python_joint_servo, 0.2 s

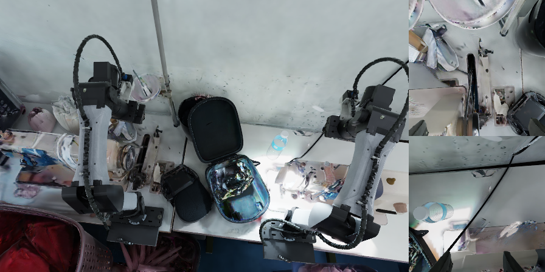R joints -19 76 97 -83 -7 -12, 267 -359 312, 48 -5 -87, -10 -99 0, 49. L joints 9 76 94 -84 5 12, 267 317 295, 42 -2 -91, -7 -100 -1, 93. Camera -179 30 946, 51 3 -86, 10 -100 2
right.servo_j([-0.340, 1.320, 1.686, -1.443, -0.118, -0.207])
right.gripper.move(0.049)
left.servo_j([0.163, 1.321, 1.645, -1.468, 0.085, 0.217])
left.gripper.move(0.093)

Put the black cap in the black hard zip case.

right.servo_j([-0.675, 1.191, 1.588, -1.514, -0.269, -0.184])
right.gripper.move(0.043)
left.servo_j([0.009, 1.209, 1.476, -1.415, 0.045, 0.208])
